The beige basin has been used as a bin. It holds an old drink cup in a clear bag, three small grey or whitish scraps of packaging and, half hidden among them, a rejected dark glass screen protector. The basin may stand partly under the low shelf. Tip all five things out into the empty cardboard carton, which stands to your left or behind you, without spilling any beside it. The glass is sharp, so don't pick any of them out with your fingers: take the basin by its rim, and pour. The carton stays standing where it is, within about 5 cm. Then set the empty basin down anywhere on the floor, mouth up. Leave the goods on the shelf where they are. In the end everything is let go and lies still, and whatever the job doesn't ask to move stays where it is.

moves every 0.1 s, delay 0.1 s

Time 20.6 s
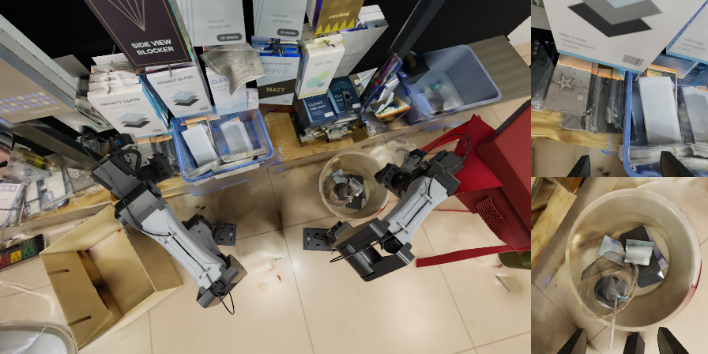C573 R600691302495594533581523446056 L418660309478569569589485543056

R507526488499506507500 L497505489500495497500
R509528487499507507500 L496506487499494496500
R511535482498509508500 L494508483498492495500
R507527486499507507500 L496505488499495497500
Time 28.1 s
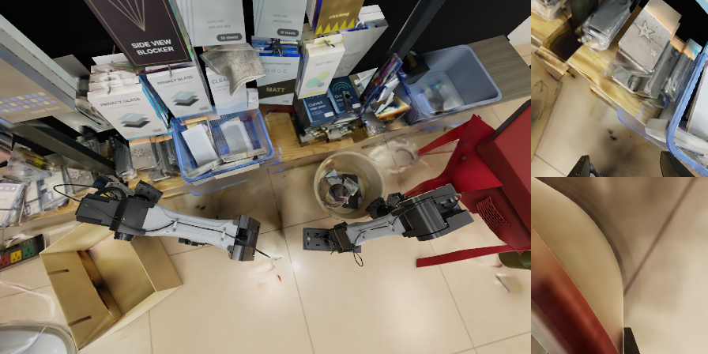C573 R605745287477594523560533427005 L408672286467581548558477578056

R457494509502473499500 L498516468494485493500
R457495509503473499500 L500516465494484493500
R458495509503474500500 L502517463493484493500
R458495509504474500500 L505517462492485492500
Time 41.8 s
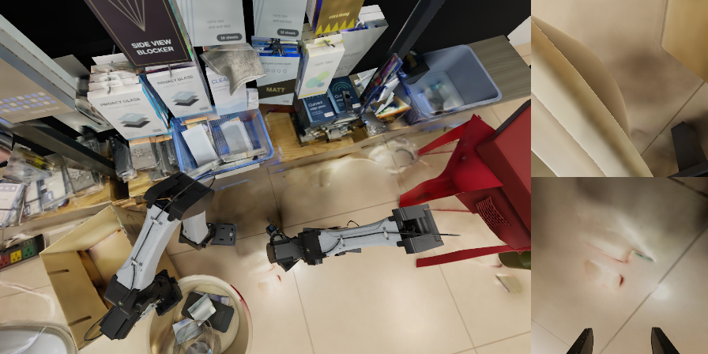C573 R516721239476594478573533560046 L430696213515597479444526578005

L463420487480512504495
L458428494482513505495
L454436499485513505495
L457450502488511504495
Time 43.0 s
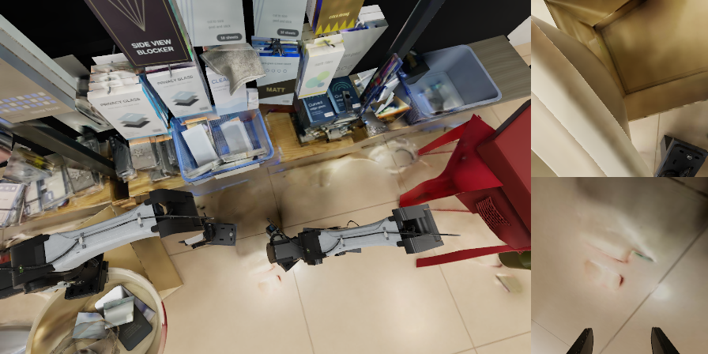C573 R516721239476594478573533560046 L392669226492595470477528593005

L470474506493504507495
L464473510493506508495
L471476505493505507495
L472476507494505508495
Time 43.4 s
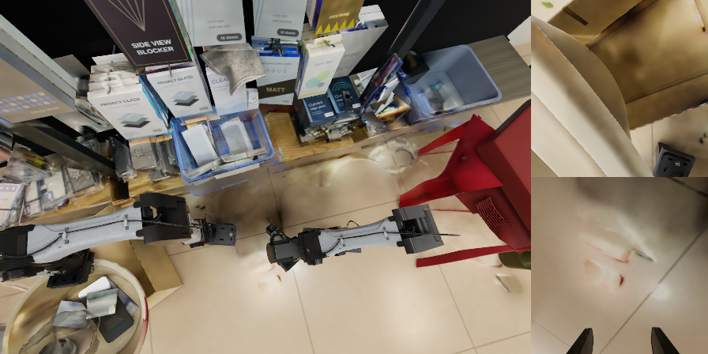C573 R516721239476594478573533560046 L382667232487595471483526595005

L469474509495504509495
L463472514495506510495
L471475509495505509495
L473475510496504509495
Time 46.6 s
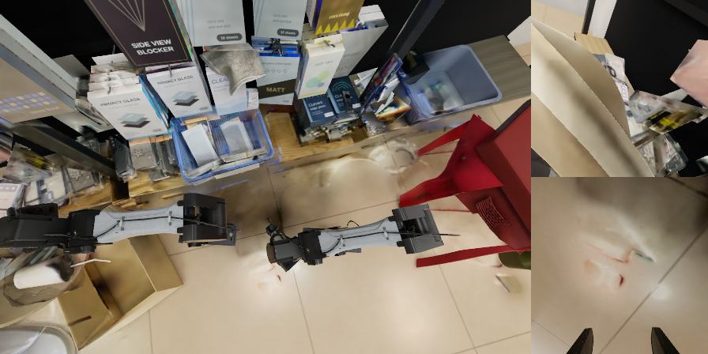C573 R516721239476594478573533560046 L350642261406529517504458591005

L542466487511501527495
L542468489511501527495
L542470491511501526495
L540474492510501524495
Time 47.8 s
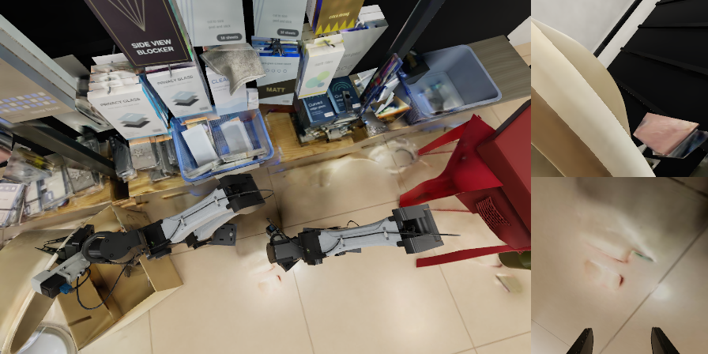C573 R516721239476594478573533560046 L374633247404472506523435573005

L513489501499500507495
L514488500499500507495
L514487500499500508495
L512488502498500506495
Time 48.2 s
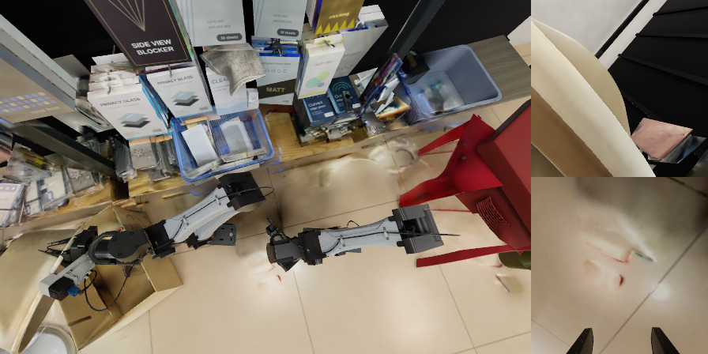C573 R516721239476594478573533560046 L376632245406467503526433570005

L508490504497501504495
L506491504496501503495
L505492504496501503495
L505492504495500503495
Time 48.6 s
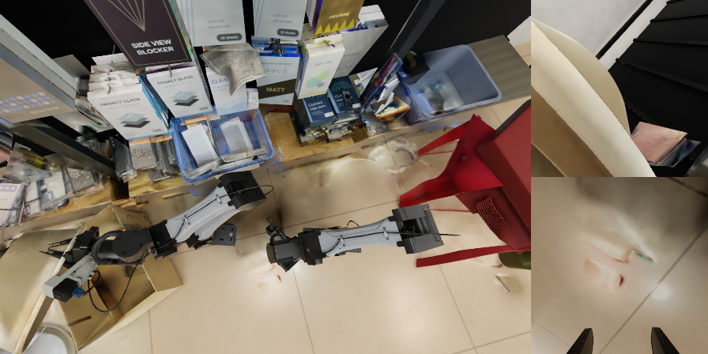C573 R516721239476594478573533560046 L378632245406465503527432568005

L506491504495500503495
L506491504494500503495
L505491505494501503495
L505491505494501503495
L505491505494500503495
L506491504495500503495
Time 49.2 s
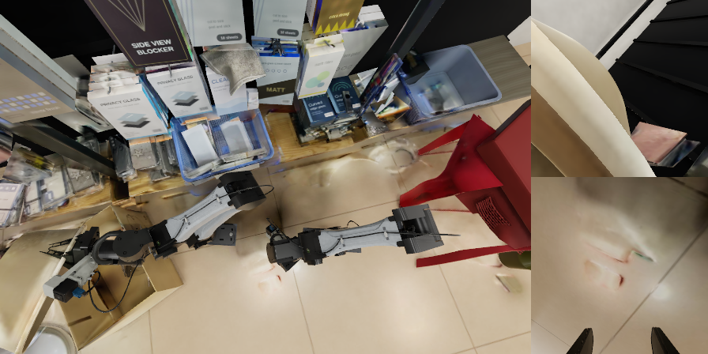C573 R516721239476594478573533560046 L378632245407464503528432568005

L505491504495500503495
L505492505495501503495
L505492505494501503495
L505492505494501503495
L505491504494500503495
L505491504494500503495
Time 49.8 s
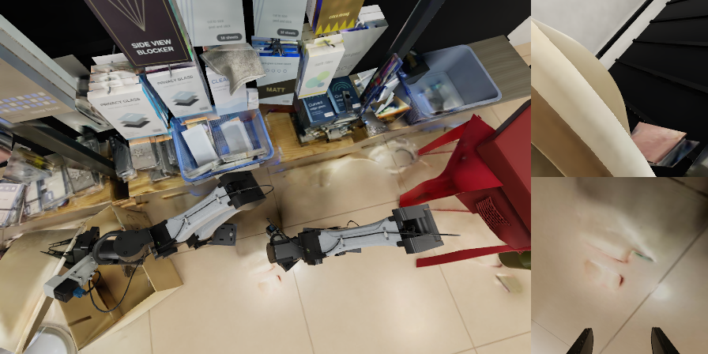C573 R516721239476594478573533560046 L378632245407464503528432568005

L505491504495500503495
L505491504494500503495
L505491505494500503495
L505491505494500502495
L505491505494501503495
L505491504494500503495
L505490505494500503495
L505491504494500503495
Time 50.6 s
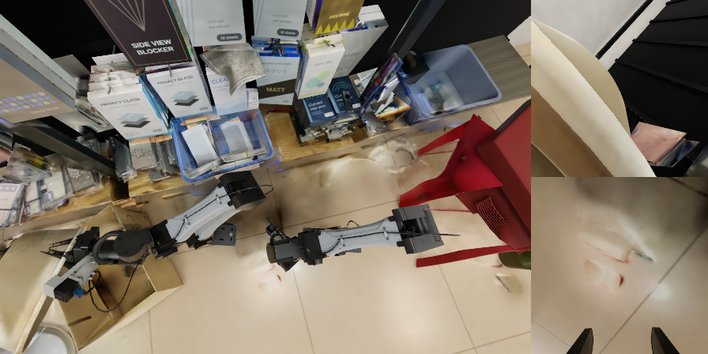C573 R516721239476594478573533560046 L378632245407464503528432568005

L505491504494500502495
L504491503494499497495
L504490502494497491495
L507481502491495488495
L511463503486493490495
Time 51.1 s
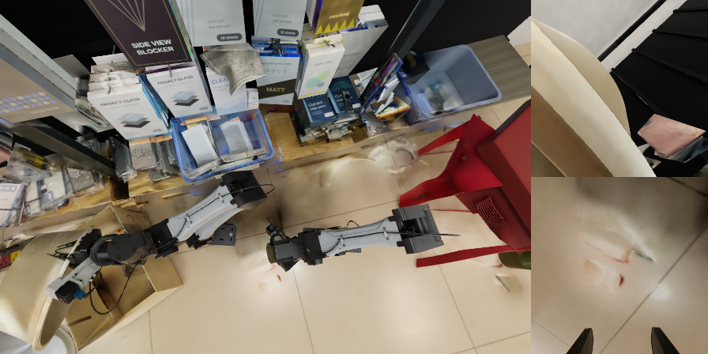C573 R516721239476594478573533560046 L376640243402481499514424563005

L514455503482493491495
L513458500482492490495
L512463497483492489495
L511466496484492488495
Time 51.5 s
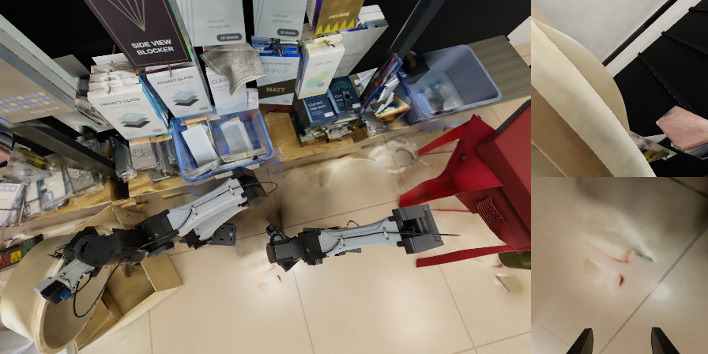C573 R516721239476594478573533560046 L378638243400504494493425566005

L510472493485493486495
L511475491486493485495
L512477490487493485495
L513479490487494485495
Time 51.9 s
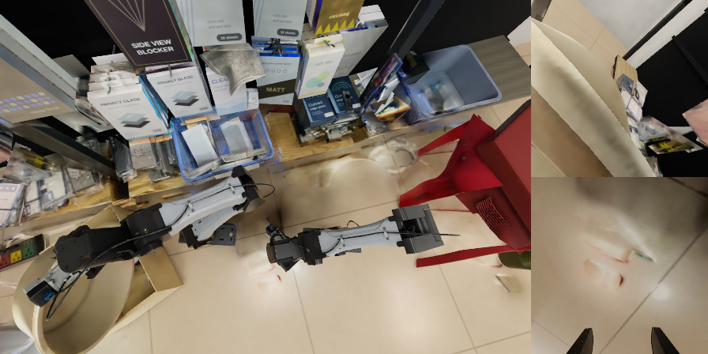C573 R516721239476594478573533560046 L381638241406530487469433567005

L514482488488494484495
L515484487489494484495
L516487486490494484495
L517490485491495483495
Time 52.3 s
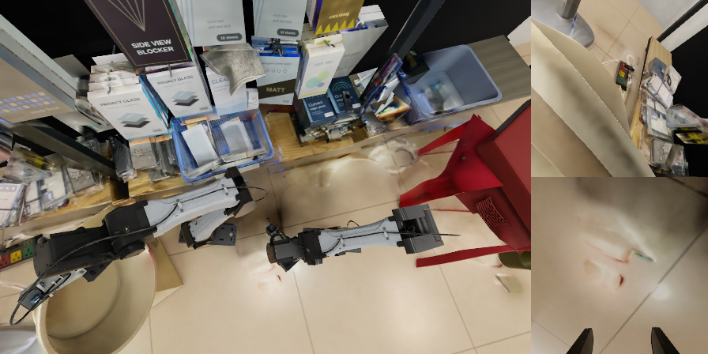C573 R516721239476594478573533560046 L386641239418554480448445566005

L519493484492495483495
L519495482492495483495
L522500480493495482495
L525504478494495482495
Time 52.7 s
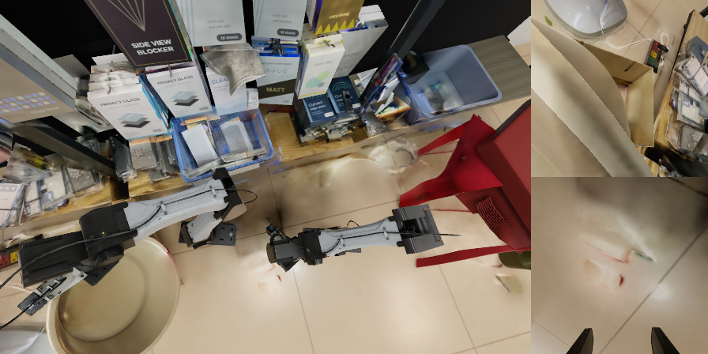C573 R516721239476594478573533560046 L393646236436573476432461562005

L526509478495495482495
L526513478495497483495
L521507482495498488495
L522511483496499488495
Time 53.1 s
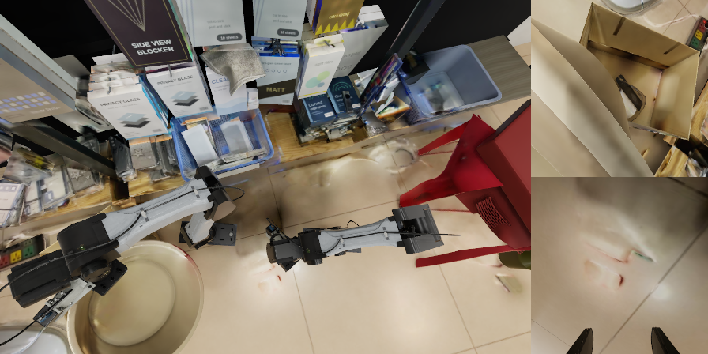C573 R516721239476594478573533560046 L400654230457586474421477556005

L524519484498499486495
L527527483500499484495
L529531483500499484495
L529531484500500485495
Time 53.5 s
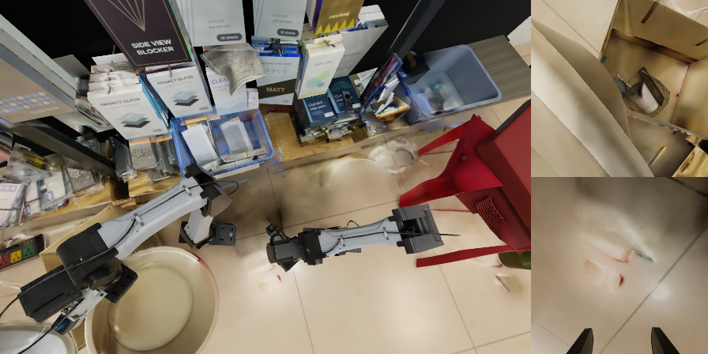C573 R516721239476594478573533560046 L408661225470592474416488552005

L530531484500500485495
L522520486499501489495
L522521486499502489495
L523524486499501489495
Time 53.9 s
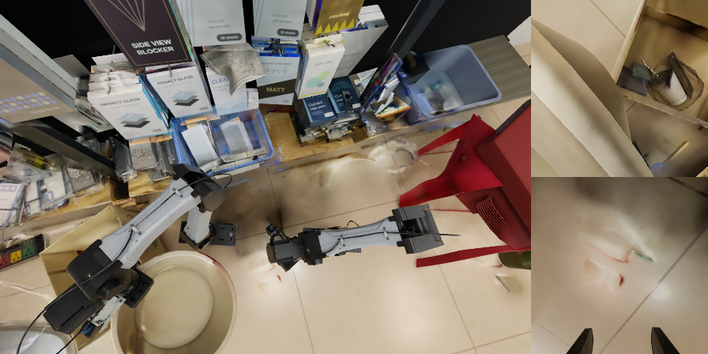C573 R516721239476594478573533560046 L416671221484596477413497549005

L527531485501500488495
L522523488500501490495
L522523489500501490495
L524526489500501490495
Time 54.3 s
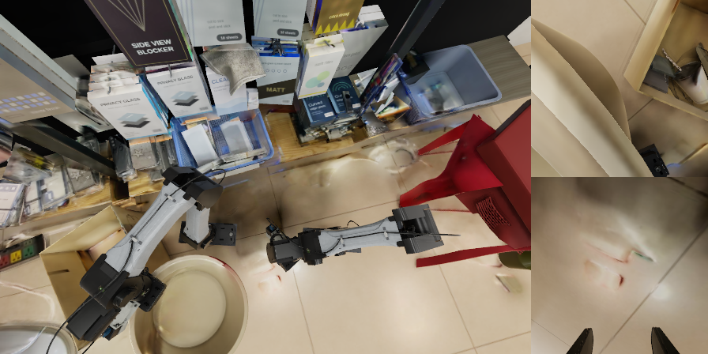C573 R516721239476594478573533560046 L422681218493598479412504548005

L528532488501500489495
L523524491500500490495
L522524493500501490495
L523527492500500491495
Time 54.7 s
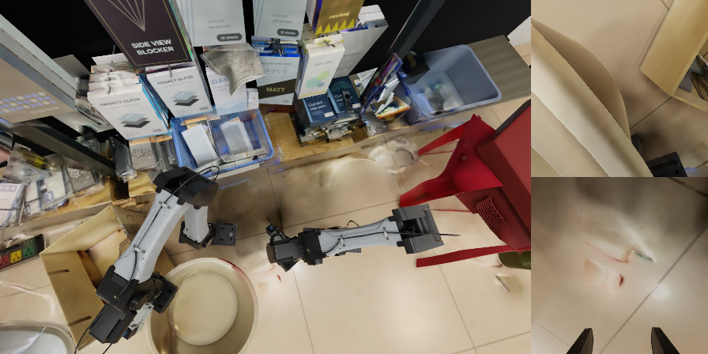C573 R516721239476594478573533560046 L428691215501598482412510546005

L527533492501499490495
L523526495501499491495
L522526497501500491495
L523529497500499491495
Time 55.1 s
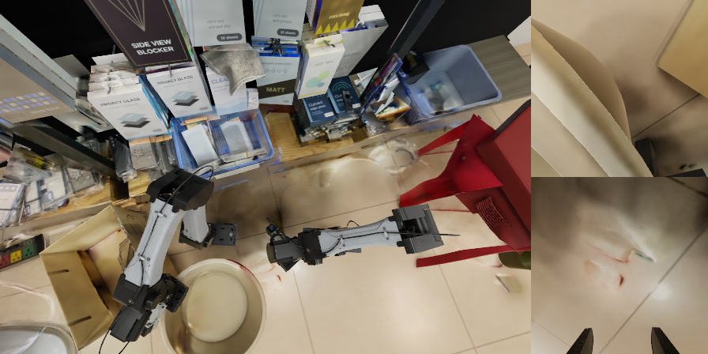C573 R516721239476594478573533560046 L434702214508598483411515544005

L525535498502498490495
L522526500502499491495
L521526500502499491495
L521529498500498491495
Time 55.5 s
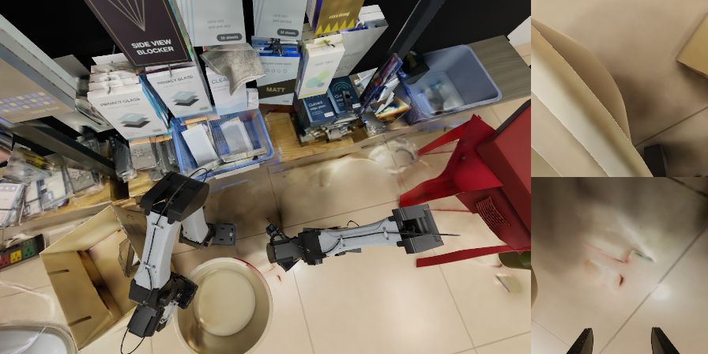C573 R516721239476594478573533560046 L439713214514598485411519542005

L523536500502497490495
L521527503502498491495
L520526503502498492495
L520529500500498492495
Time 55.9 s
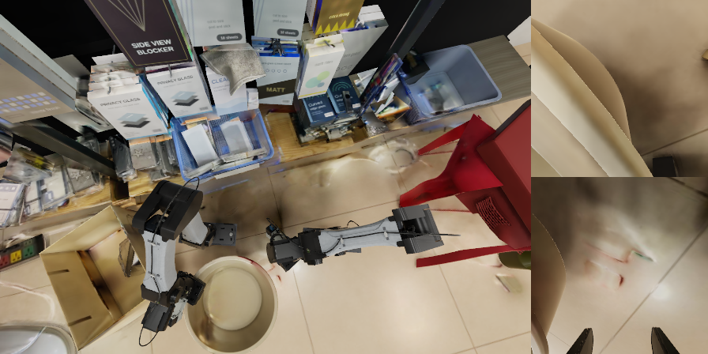C573 R516721239476594478573533560046 L444725214520597487411524539005

L522536501502497491495
L520527505503498492495
L520527505503498492495
L520530501501498493495
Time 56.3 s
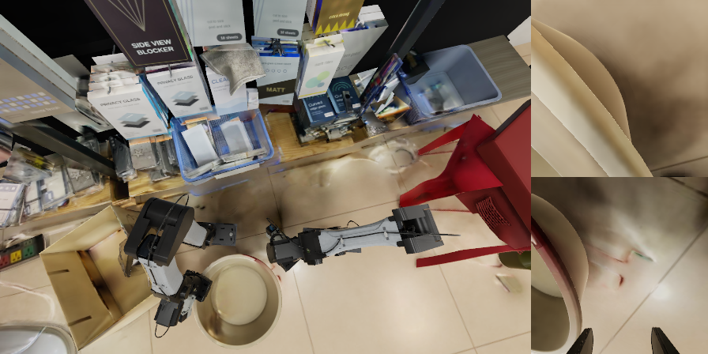C573 R516721239476594478573533560046 L447735214524596489411527537005

L518526503502498493495
L517520508504498493495
L515516504502499494495
L513510500500499495540
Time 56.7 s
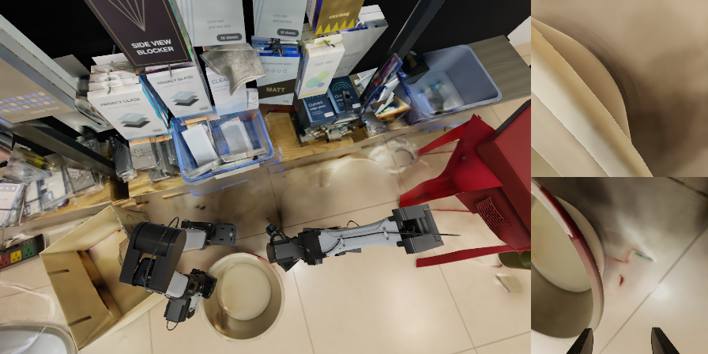C573 R516721239476594478573533560046 L450745215527596490411529535005

L511504502501500495540
L507500502501500497526
L505501502
L503501502
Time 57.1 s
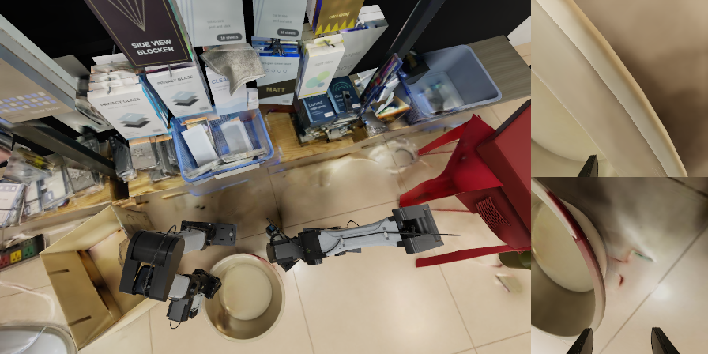C573 R516721239476594478573533560046 L452746214531595489412532534044

L503501502
L503501502
L495480505
L488458507
L477442498496500500500
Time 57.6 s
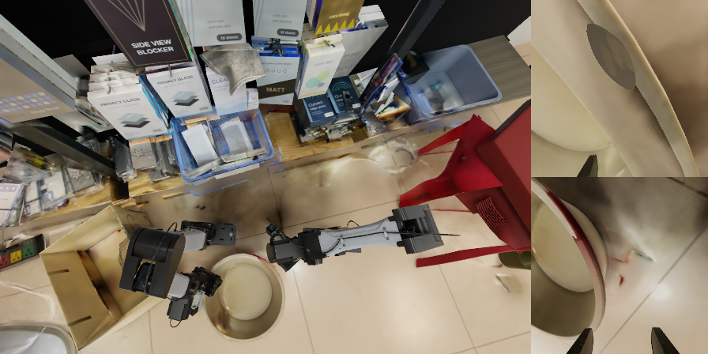C573 R516721239476594478573533560046 L453743219532595496413531537045

L469438485490498502500
L477459484490496502500
L487479486491495503500
L495491491495495502500
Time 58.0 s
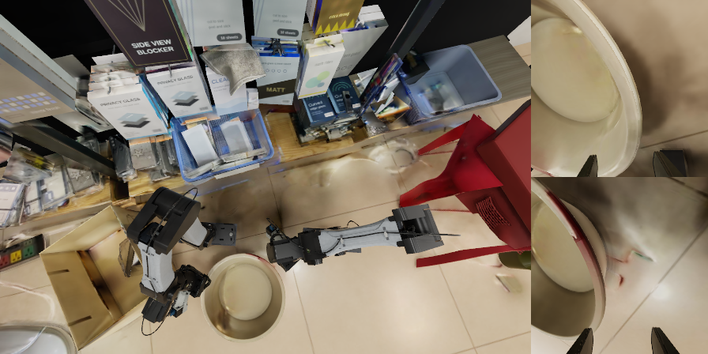C573 R516721239476594478573533560046 L446728219532594492413533538045

L497493493497497501500
L497493492497499501500
L497493492497500501500
L497493492
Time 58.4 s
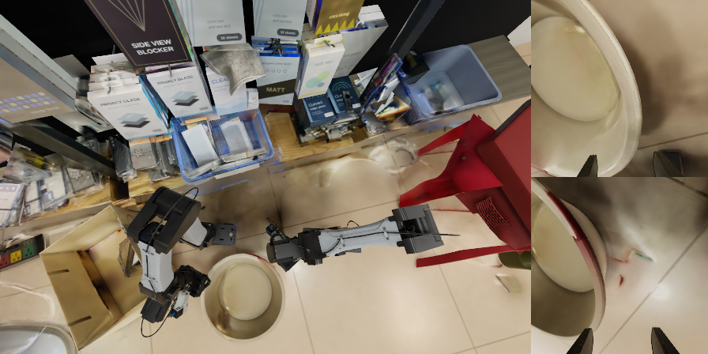C573 R516721239476594478573533560046 L446727219533594492412533535045

L497493492497500501500
L497493492
L497493492
L497493492497500501500
L497493492
L497494492
L498496495
L499498498
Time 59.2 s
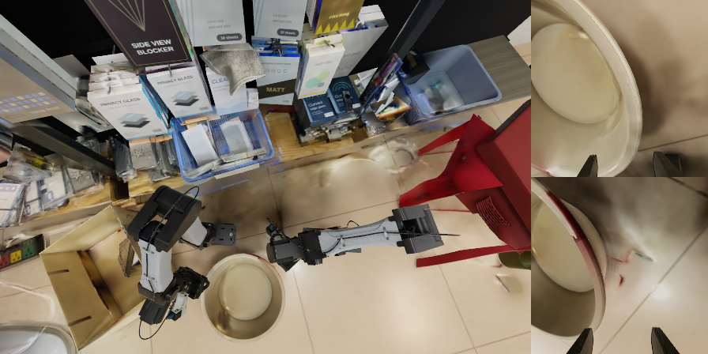C573 R516721239476594478573533560046 L445726218532594490412533534045

hold
hold
hold
hold
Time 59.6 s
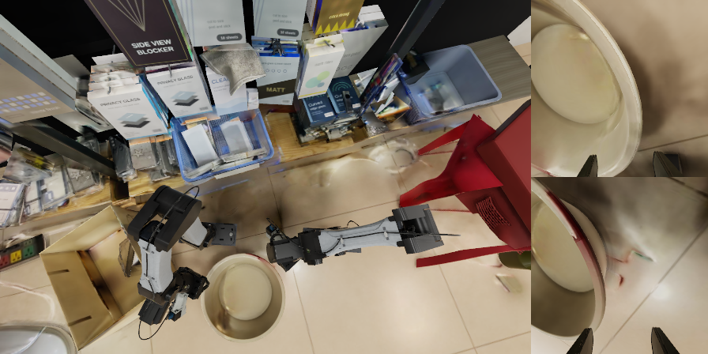C573 R516721239476594478573533560046 L445726218532594490412533534045

hold
hold
hold
hold
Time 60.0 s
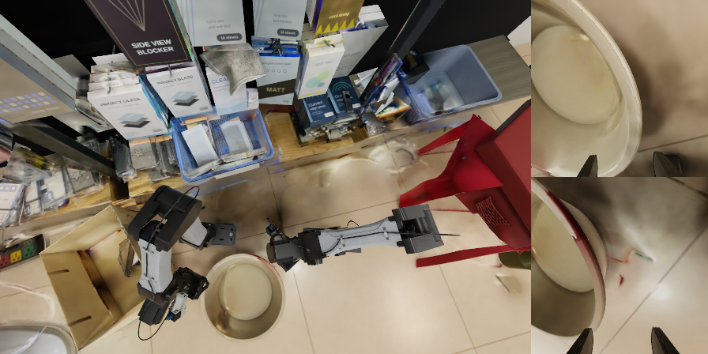C573 R516721239476594478573533560046 L445726217532594490412533534045

hold
hold
hold
hold
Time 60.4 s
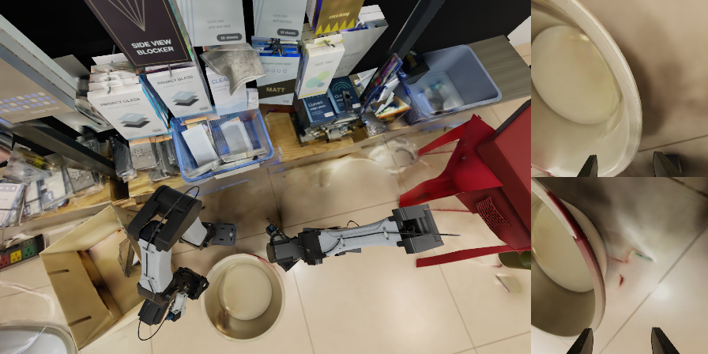C573 R516721239476594478573533560046 L445726217532594490412533534045

done
